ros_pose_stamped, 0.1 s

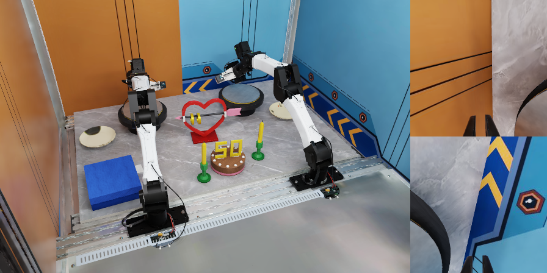R 658 -209 117, 69 22 -69, 66 21 72, 11. L 680 223 116, 77 -8 -63, -62 6 -78, 11. Camera -760 404 920, 75 -26 -60, -33 -94 0
right_pose: {position: {x: 0.6582, y: -0.2090, z: 0.1170}, orientation: {x: 0.542, y: 0.742, z: 0.319, w: 0.230}}
right_gripper: {position: 0.0108}
left_pose: {position: {x: 0.6798, y: 0.2229, z: 0.1161}, orientation: {x: -0.605, y: 0.670, z: -0.320, w: 0.289}}
left_gripper: {position: 0.0110}

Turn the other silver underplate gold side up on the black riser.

right_pose: {position: {x: 0.6567, y: -0.2082, z: 0.0972}, orientation: {x: 0.553, y: 0.743, z: 0.305, w: 0.223}}
right_gripper: {position: 0.0097}
left_pose: {position: {x: 0.6781, y: 0.2227, z: 0.0973}, orientation: {x: -0.607, y: 0.678, z: -0.308, w: 0.277}}
left_gripper: {position: 0.0099}
